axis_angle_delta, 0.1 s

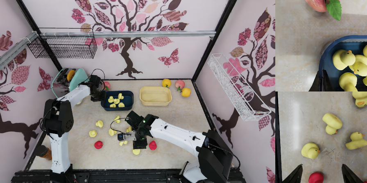R 173 -48 87, 1 23 -97, 99 10 4, 72. L 501 205 51, 34 -10 -93, 2 -99 12, 6. Camera -64 -53 796, 65 -1 -76, -2 -100 0

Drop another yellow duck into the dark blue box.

right position: -1.9 -1.1 -0.1; rotation: -0.39 0.41 0.82 3.7; gripper: 7.2
left rotation: 0.58 0.75 0.32 0.1; gripper: 0.0
